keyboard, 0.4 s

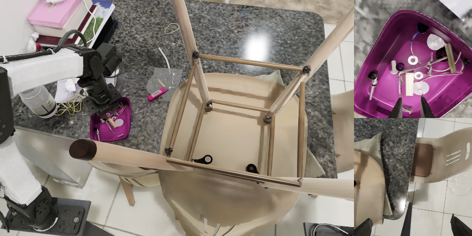R 471 392 320, 3 87 50, 100 1 -9, 92. L -251 655 438, -3 100 3, 77 1 63, 20. Camera 707, -4 84 54, 100 5 0

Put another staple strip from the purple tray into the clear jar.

L> x1
